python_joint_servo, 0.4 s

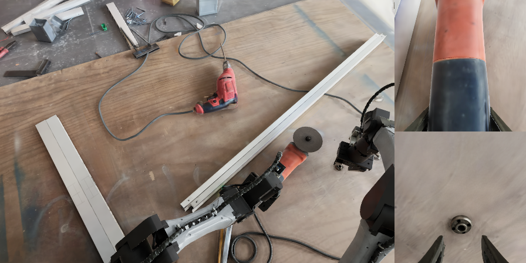R joints -27 132 105 -63 0 0, 395 -510 31, 0 -1 -100, -45 -89 1, 44. L joints -61 142 111 -16 -9 -10, 330 -230 43, 46 -51 -73, -74 -67 0, 62. Camera 78 -15 865, 49 0 -87, -3 -100 -2
right.servo_j([-0.464, 2.301, 1.837, -1.102, 0.003, -0.001])
right.gripper.move(0.044)
left.servo_j([-1.063, 2.481, 1.937, -0.282, -0.156, -0.168])
left.gripper.move(0.062)

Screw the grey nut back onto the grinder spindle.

right.servo_j([-0.461, 2.325, 1.805, -1.045, 0.009, 0.002])
left.gripper.move(0.055)
